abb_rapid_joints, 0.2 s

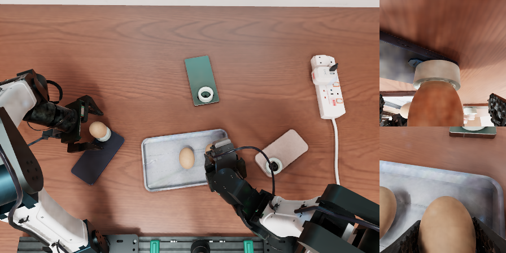R joints 56 95 13 43 25 20, 239 -38 27, 75 32 -58, 39 -92 0, 43. L joints 21 113 69 -59 33 -67, 303 278 47, 2 -57 -82, 100 6 -1, 95. Camera 64 35 785, 32 -1 -95, 0 -100 1
T_ROB_R: MoveAbsJ [55.6,95.3,13.3,42.6,24.9,19.8], vmax, fine, tool0;
T_ROB_R: g_MoveTo 42.9;
T_ROB_L: MoveAbsJ [20.9,113.1,69.0,-59.2,33.5,-67.3], vmax, fine, tool0;
T_ROB_L: g_MoveTo 95.0;

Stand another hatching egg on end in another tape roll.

T_ROB_R: MoveAbsJ [55.6,88.4,13.8,41.2,25.2,20.7], vmax, fine, tool0;
T_ROB_R: g_MoveTo 38.5;
T_ROB_L: g_MoveTo 95.4;
